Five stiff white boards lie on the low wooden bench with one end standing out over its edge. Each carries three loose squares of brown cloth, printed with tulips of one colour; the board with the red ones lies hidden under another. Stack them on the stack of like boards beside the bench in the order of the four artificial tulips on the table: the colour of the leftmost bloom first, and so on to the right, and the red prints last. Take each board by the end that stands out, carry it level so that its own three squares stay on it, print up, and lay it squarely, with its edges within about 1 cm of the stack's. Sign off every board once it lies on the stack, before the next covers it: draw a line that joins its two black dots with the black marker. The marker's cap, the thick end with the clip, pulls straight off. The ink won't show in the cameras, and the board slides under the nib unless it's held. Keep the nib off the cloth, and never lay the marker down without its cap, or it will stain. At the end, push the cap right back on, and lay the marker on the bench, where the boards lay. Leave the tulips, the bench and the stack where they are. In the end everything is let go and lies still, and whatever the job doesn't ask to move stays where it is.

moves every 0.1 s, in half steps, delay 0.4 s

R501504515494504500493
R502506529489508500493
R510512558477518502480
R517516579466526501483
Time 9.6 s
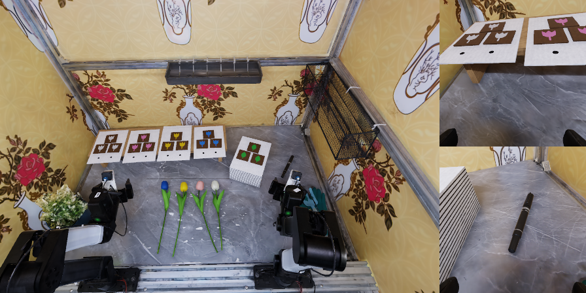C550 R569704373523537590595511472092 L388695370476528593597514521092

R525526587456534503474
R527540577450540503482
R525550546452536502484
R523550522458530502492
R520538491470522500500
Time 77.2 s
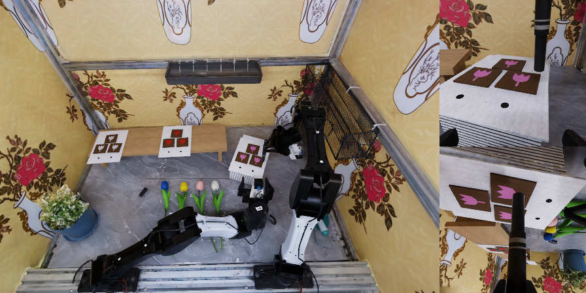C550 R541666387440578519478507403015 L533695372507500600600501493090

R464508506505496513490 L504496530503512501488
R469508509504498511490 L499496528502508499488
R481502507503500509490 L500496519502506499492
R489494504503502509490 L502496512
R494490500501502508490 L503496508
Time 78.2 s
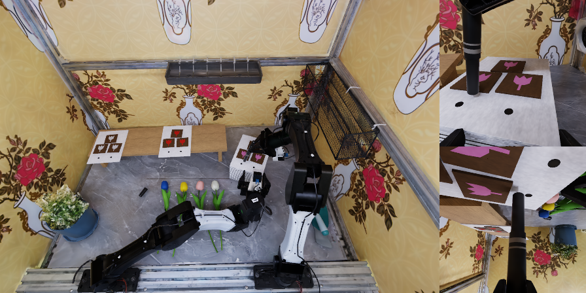C550 R529671390424564514486505401015 L534695379513500599599504487079

R496492495 L498496507
R497492497 L498496505
R499494496 L497496503
R501496496
R501498496
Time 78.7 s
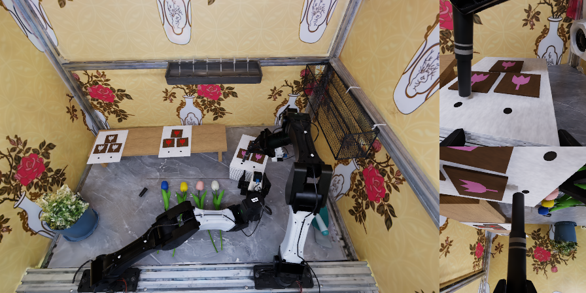C550 R528671390422562513486504401015 L534695380514500599599505486079

R501498496
R499496498
R501496497
R501496497
R501496497
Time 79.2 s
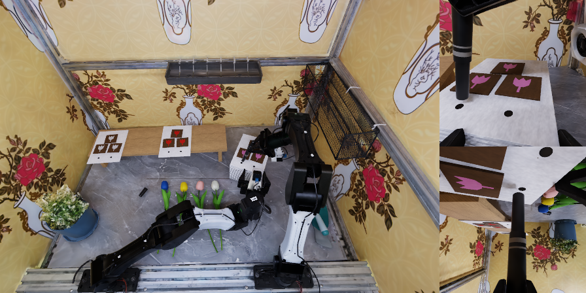C550 R527670390422561513486504401015 L534694380515499599599504486079

hold
hold
hold
hold
hold
hold
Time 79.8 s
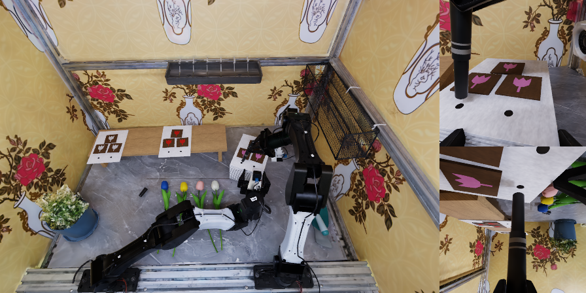C550 R527670389422561513486504401015 L534694380515499599599504486079

R486508503504496492490
R469516503508490487490
R467522503508488480490
R470526504509488478490
R487524507508492476490
R501524510506496476490
R520518510503504484490
R533512509500508489490
R545508507497512492490
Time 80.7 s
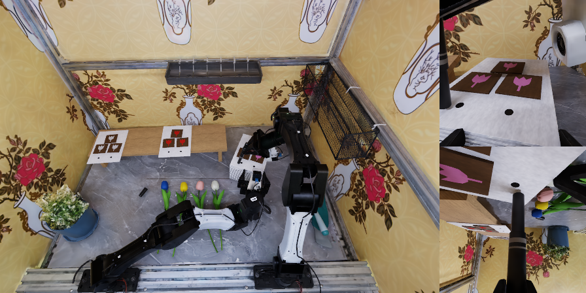C550 R522672388425566509493506400015 L534694380515499599599504486079

R554508504494514494490
R557510499490516495490
R555510493488514496490
R552510490488514496490
R551510488485514495490
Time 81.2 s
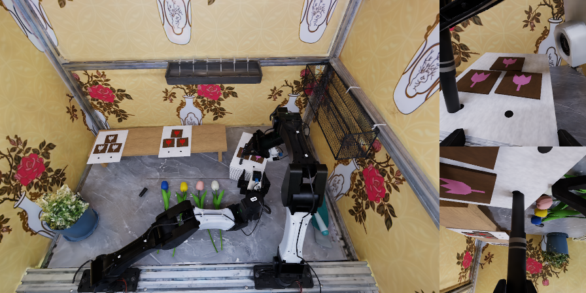C550 R524673388428569510492506400015 L534694380515499599599504485079

R551512488485514495490
R552512486485514495490
R550510486486514496490
R547510488486514496490
R531502491491510503490
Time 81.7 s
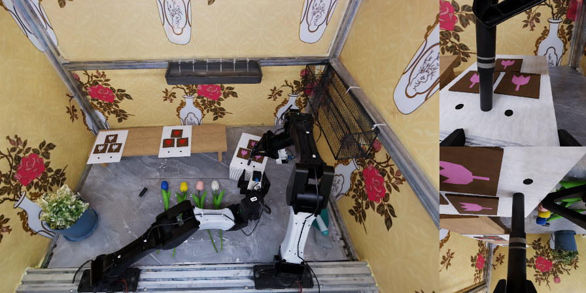C550 R532673387428569512483500401015 L534694380515499599599504485079

R515494495494508508490
R497488499498504513490 L501500485500496500511
R484482503502500516490 L500500470499492498511
R483466495509496507490 L490484459499492498507
R487452488516492497490 L485468446501494497500
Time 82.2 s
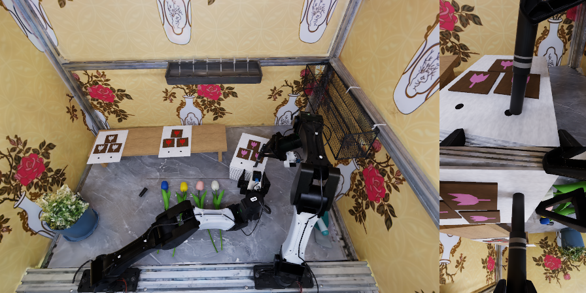C550 R540673386428568514476494403015 L534694380515499599599504485079

R501438478524490477490 L450450456499492473493
R510426473530488460490 L419420474501490442493
R541444479525500438490 L382402502499484403483
R570470488517514424490 L361400520499480373487
R578496498507522430490 L342416533501478366485
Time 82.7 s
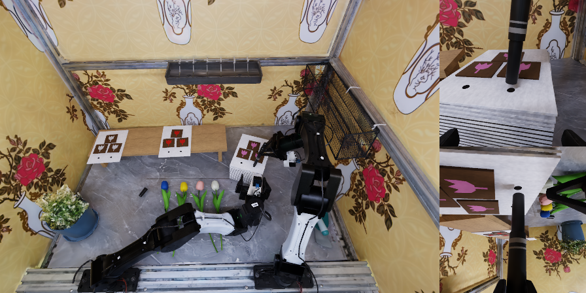C550 R539669385426565516476496403015 L532698375513502599599508487088

R572510506503524442490 L330434535502478370491
R552520515499518460490 L320456526505482390492
R538524516496512476490 L318466518509484406500
R524518515497506486490 L312472516512486421500
R516514515499504490490 L314472515515488429500
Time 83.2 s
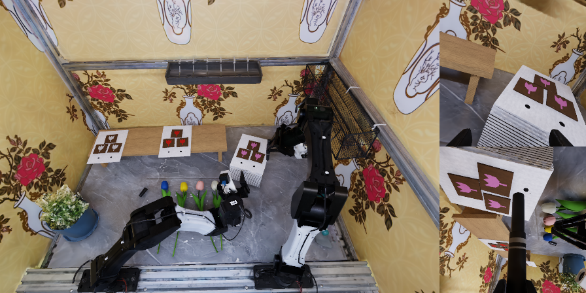C550 R545658380451583527476517404015 L508687374504501600591459497065

R514512516501502491490 L314472515517488435500
R512512517502502493490 L316472513518490438500
R510512518502502493490 L320474513519492440500
R510512518500502494490 L320476513520492444500
R510510516 L324478514521494446500
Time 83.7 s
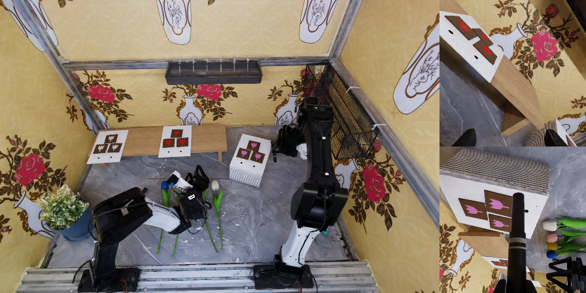C550 R549660380461588527473517405015 L466687378488502599563423509060

R507510513 L326480513519496446500
R504506511 L331482514520498448500
R501502508 L333484515519500451500
R499498504 L351484521520504455500
L369482525519508459500
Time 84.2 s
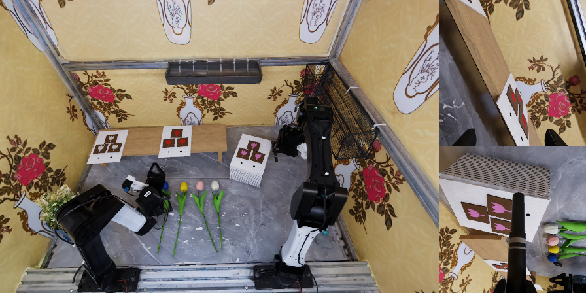C550 R550660381464589527473518405015 L423687380473501596536407511060

L415490524514512467500
L453498523508514476500
L494496519505516485500
L512494515504514492500
L512494511503510497500
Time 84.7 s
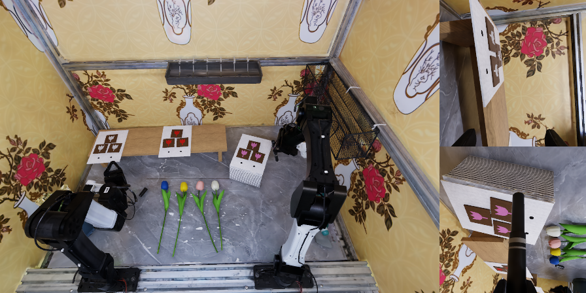C550 R551661382465589527473518405015 L384686382460502592508400505060

L507492508504506499500
L505490507504504499500
L503490508
L502490506
L500490506
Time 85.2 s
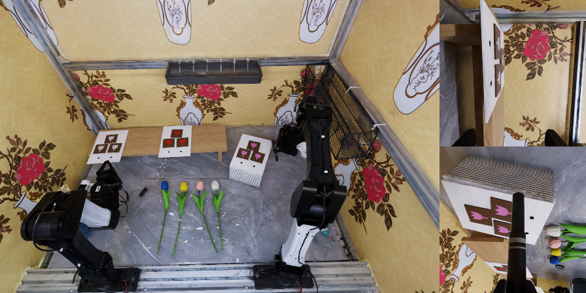C550 R551661382465589527473518405015 L380687383465503594500400504060

L499490504
L499492504
L498496501
hold
hold
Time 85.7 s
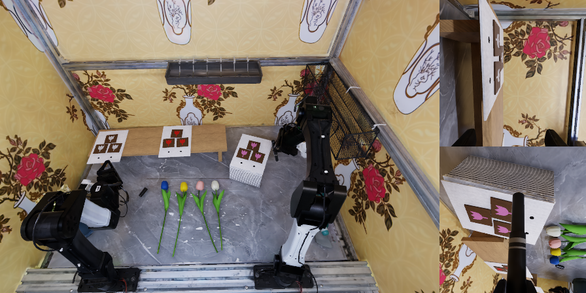C550 R551661382465589527473518405015 L381686384467503594500400503060

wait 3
L491514505
L481530513
L471550519496500499500
L470560523493502498500
L478540529
L487524536
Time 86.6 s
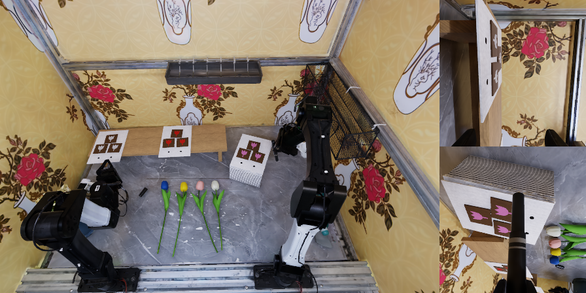C550 R551661382465589527473518405015 L380687385466502594500400503060

L500508547507506502500
L507502550510506503500
L506502547507504502500
L506504540
L504496522
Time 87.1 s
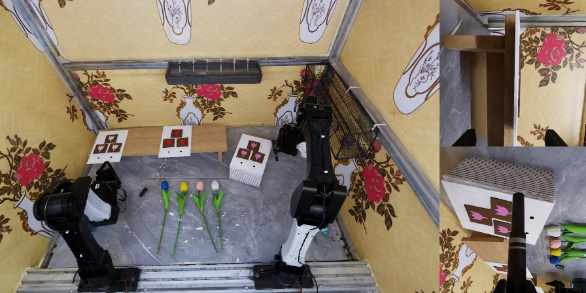C550 R551661382465589527473518405015 L374696390466507594499400507060

L505492507500500500500
L506510498496500499484
L508514497496502499484
L508512497496502499491
L508512497
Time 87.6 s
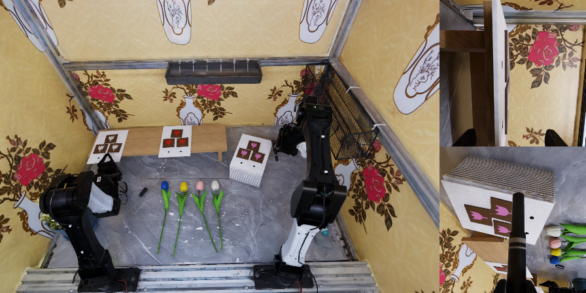C550 R551661382465589527473518405015 L373693398467501594500400501060

L508512497
L508510497
L508510497
L508510497
L506510498
L506508498
L506508498
L505506496
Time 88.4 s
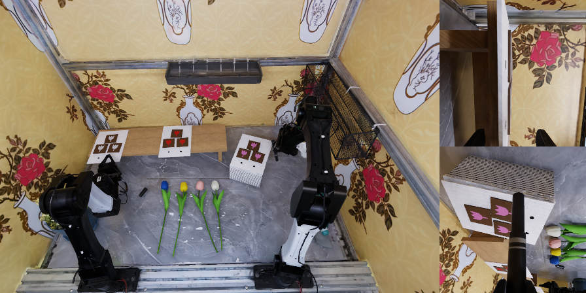C550 R551661382465589527473518405015 L373694398467502594500400502044

L502504499
hold
hold
hold
L500500500500498500460
L500500500500498500460
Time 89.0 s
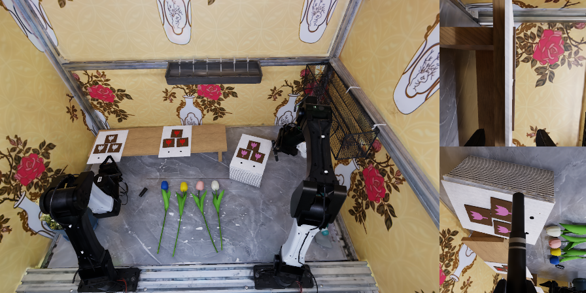C550 R551661382465589527473518405015 L374695398468503595499400503044

L498500501500498500477
hold
hold
hold
L498482501503500501498
L498464501
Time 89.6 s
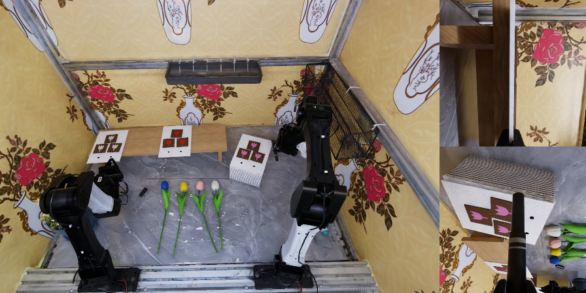C550 R551661382465589527473518405015 L374695398468503595499400503003

L501438502507500502498
L503416503509500501498
L527428497507502502498
L550452493503504501498
L589478487498504501498
L610498482496504499498
L621504482496502501498
L619500483501500502498
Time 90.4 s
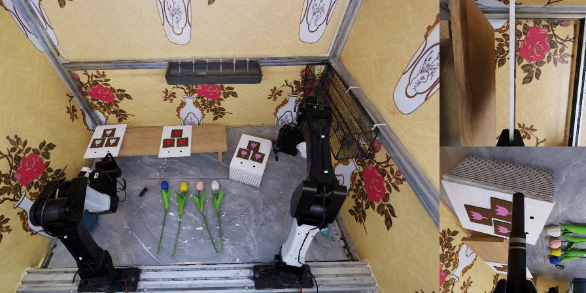C550 R551661382465589527473518405015 L377684398469500595500400499003

L615498484503496501498
L614498485503494501498
L612496488503494501498
L613492490503494501498
L612492488503494501498
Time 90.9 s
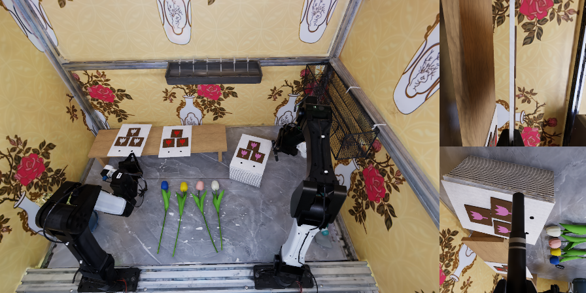C550 R551661382465589527473518405015 L405683396480502598500400502003

L614498487501494504498
L616506486499494504498
L617508488498494505498
L619508488498496505498
L619508489498496505498
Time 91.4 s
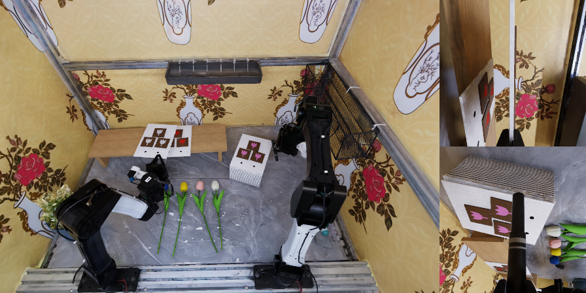C550 R551661382465589527473518405015 L435682393486500599500400500003

L619512489496498508498
L622516491496498508498
L623516488496500508498
L623518488494500508498
L622520486495502510498
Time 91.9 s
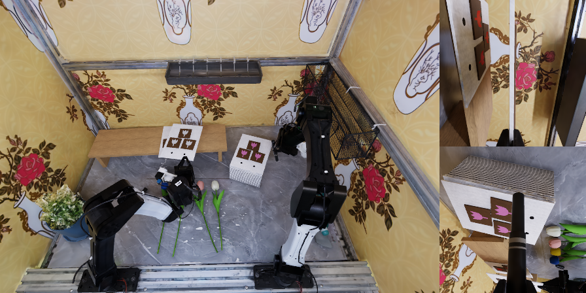C550 R551661382465589527473518405015 L463681389491498600499400498003

L620522485495502510498
L617526484498504511498
L616528480498506511498
L613528477500506511498
L612524475500508511498
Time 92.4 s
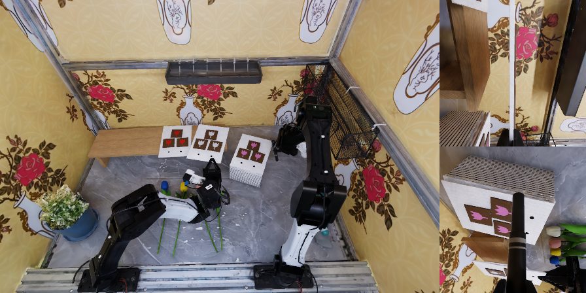C550 R551661382465589527473518405015 L492680386496497600497400497003

L610524474501510508498
L609526472501510510498
L590534479500508511498
L572544483500506511498
L538550495498502511498
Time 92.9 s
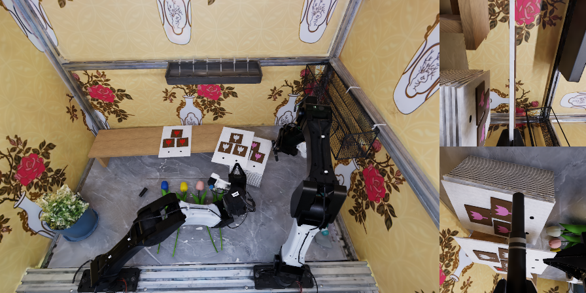C550 R551661382465589527473518405015 L517682380503495600497400495003

L517552505500500511498
L501532508499498509498
L495510510
L494496508
L494496508
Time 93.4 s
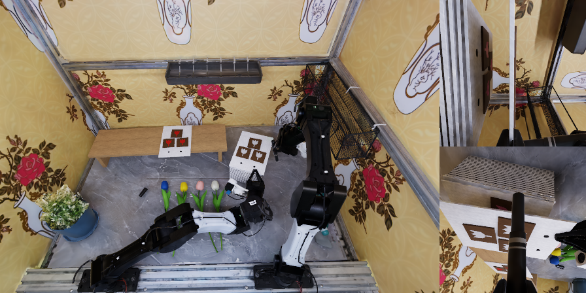C550 R551661382465589527473518405015 L533686375509493599497400494003

L494496508
L494496508
L494496508
L498498505
L498498505
L498496505
L498496505
L497496503
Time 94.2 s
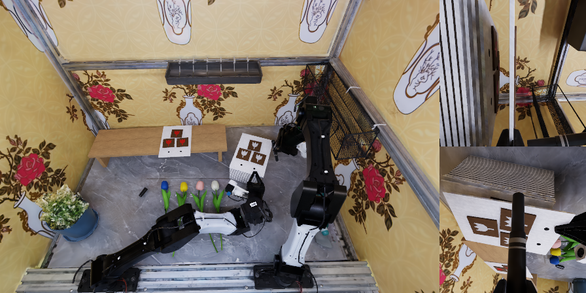C550 R551661382465589527473518405015 L533688375509494599499400494003

L499498503
hold
hold
hold
L498506501497498499498
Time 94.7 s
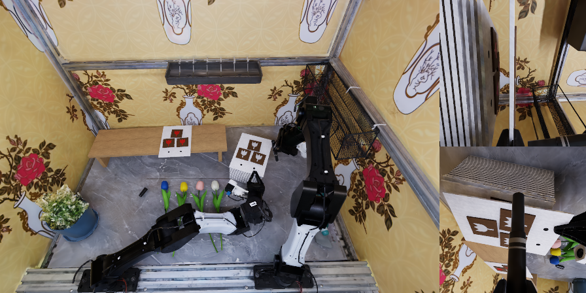C550 R551661382465589527473518405015 L533688376509494599500400494003

L496516501494496500498
L494522502491496499498
L494526502491494499498
L496518501492496496498
L496510501497496497498
L498504501499498496526
L498500501501498496526
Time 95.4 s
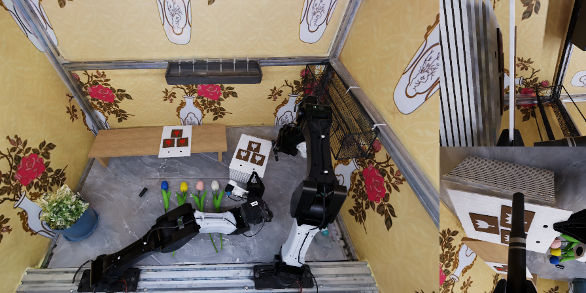C550 R551661382465589527473518405015 L533691376508497600502400496003

L498500501501498496519
hold
hold
hold
L500504494500498519524
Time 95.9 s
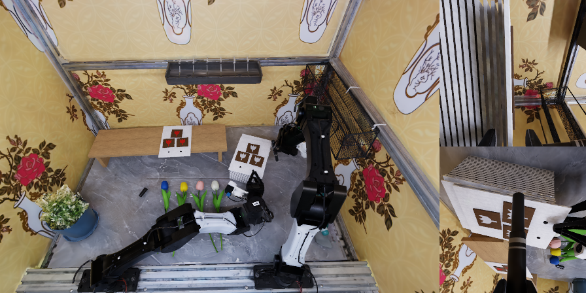C550 R551661382465589527473518405015 L533692376508499600502400499027

L504506488500498542524
L505508483503498586536
L505508483506498623523
L506510481507496650529
L507510478505496664518
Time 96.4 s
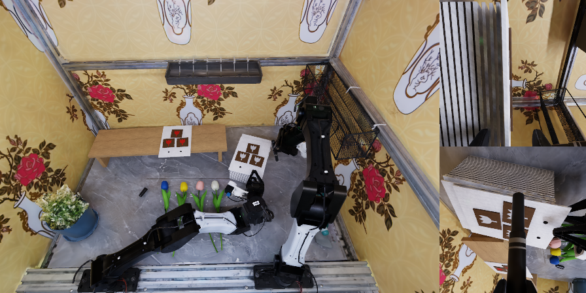C550 R551661382465589527473518405015 L532692376506498600504400498044

L509510478506498666510
L509510478506498666500
R489504504500496511490 L508510480505498651500
R478506510497494522490 L507508483503498635500
R449506518495484546490 L503508497502500595500
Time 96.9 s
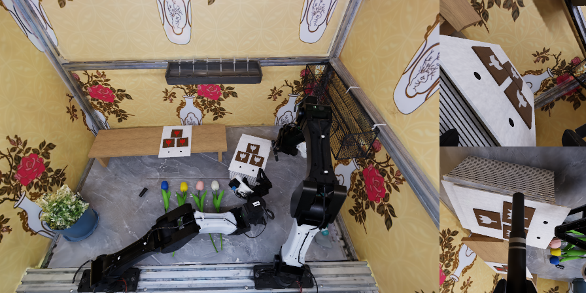C550 R551661382465589527473518405015 L531692375504498600567426496090

R423504521494476566490 L501508508502502559500
R408506516494472572490 L502506516501504534500
R405506506492472573490 L505506520501508521500
R417504504497478558490 L509506524500512513500
R429508502497482546490 L513506525501516508500
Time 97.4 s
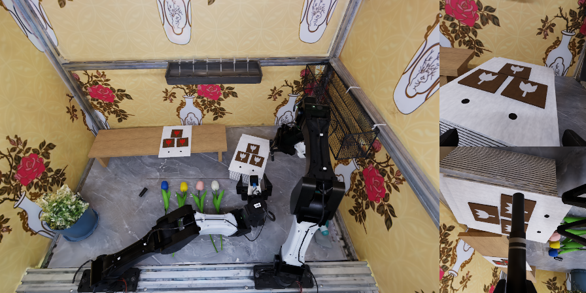C550 R547663384455586524474514404015 L532692374504498600600492496090

R441504502501488532490 L519506523500518506500
R453498506507492521490 L523508522500520506500
R464504506507496514490 L517508519500516506488
R471508508504498511490 L512508517500512506488
R481500507503500509490 L511510507500510506492
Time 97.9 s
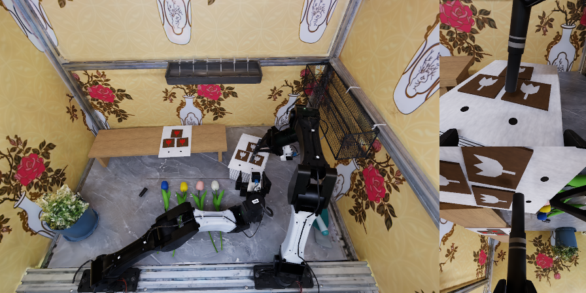C550 R534667387427567513484502401015 L531692378506498600600501494090

R490490508505502509490 L512510498498508507500
R494490502503502508490 L511510496498508507500
R495490498501502508490 L511512496498506507500
R494490496499502509490 L509510497500506506500
R494490494499500509490 L509510495499506504500
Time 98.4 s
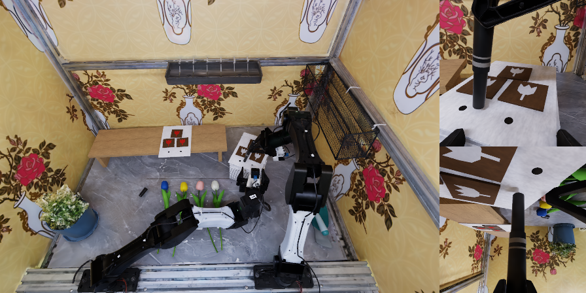C550 R529670389424564513487504401015 L532691382511498599599501489079

R494490494499500509490 L509510495499506504500
R493490492499500509490 L507510495499506504500
R495492493498500507490 L505510496499504504500
R498492494 L503510497
R499490496 L501510497
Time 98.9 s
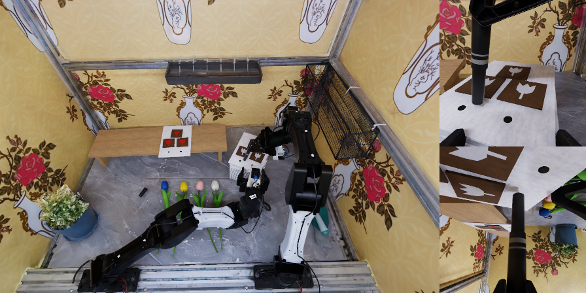C550 R529669390424564514486505401015 L532691382512498599599502488078

R499492496 L499510498
R499494496 L497510499
R501496496 L498508501
R501496496 L498506501
R501496496
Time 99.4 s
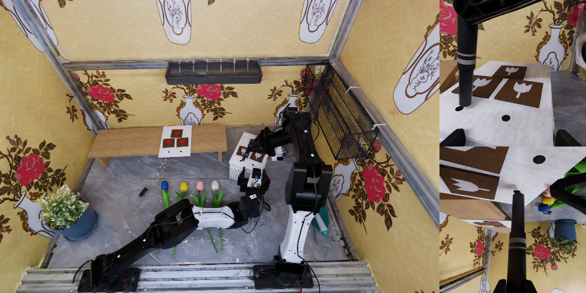C550 R528669390422561513486504401015 L533691382514498599599503486078

R501496496
hold
hold
hold
hold
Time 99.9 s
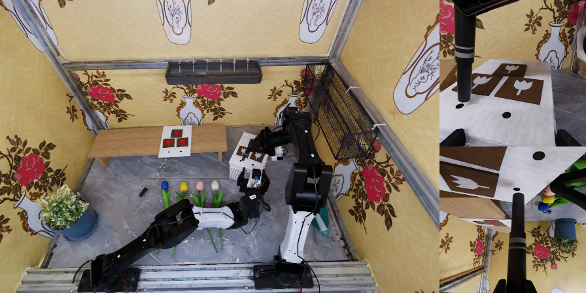C550 R527668389422561513486504401015 L533692381514498599599504486078

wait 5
R485508505504496494490
R471514508511490488490
R466520512512488481490
R462522513517486475490
R476524515514490474490
R488524515514494474490
R514518514508502480490
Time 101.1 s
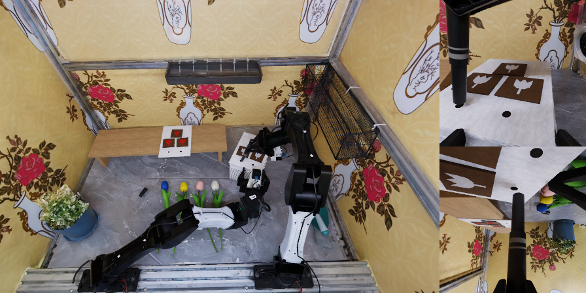C550 R525669389423562512489505401015 L533692381514498599599504486078

R532512512504506486490
R544508510497512492490
R553508507494514494490
R559508500490516495490
R558508496488516496490
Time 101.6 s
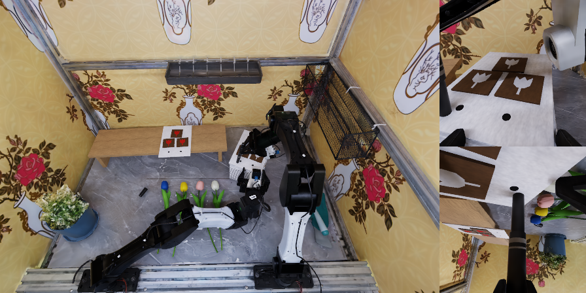C550 R520672389429569509497510401015 L533692381514498599599504486078

R555508493488516496490
R554508491485514495490
R554508489485514495490
R553508488485514495490
R551508488486514496490
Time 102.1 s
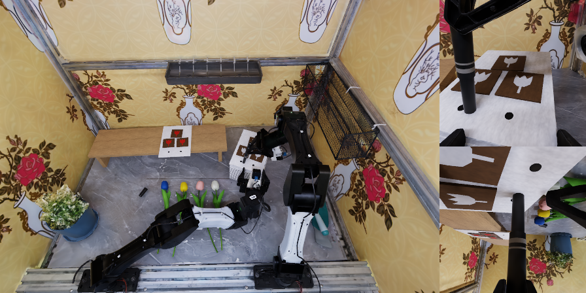C550 R527672389429569512489505401015 L533693381514498599599504486078

R549508489488514496490
R536500494492512503490
R521492499496508508490
R501486504500504513490 L501498485500496500512
R487480507502500516490 L500498470499490498512
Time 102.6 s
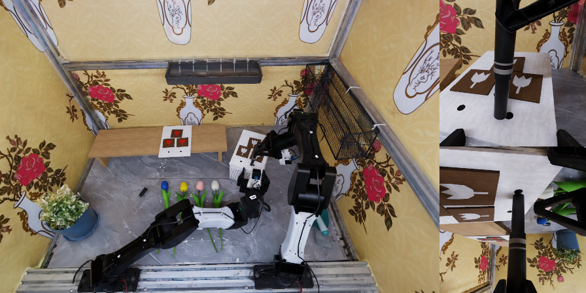C550 R535672387429569513480498402015 L533693381514498599599504486078

R485464499509496507490 L489482457499492498507
R487450492516494497490 L483468447501494497500
R500436483524494477490 L450454456498494477494
R512422474530492460490 L421416475500492451494
R548436479525504438490 L387382504498490405483
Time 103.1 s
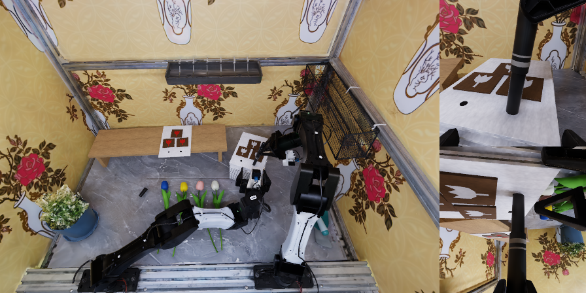C550 R538670386426566514477495403015 L533693380512498599599504488089

R582460486517518424490 L367368526498488369486
R587492494507522432490 L348388544502484355484
R577508500501522442490 L343412547503482354491
R556518508497516463490 L343442543509480365491
R538520510496512476490 L346458538514478372500
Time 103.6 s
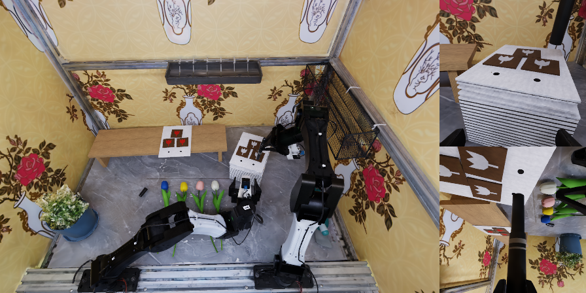C550 R540658383438575523478512403015 L521694373510503599599491490075

R523512511499508485490 L346462538518474379500
R515510512499504490490 L340466540522470384500
R513508512501504491490 L341466537525468391500
R511506513502502493490 L344468534524468396500
R508506512502502493490 L380468526521474416500
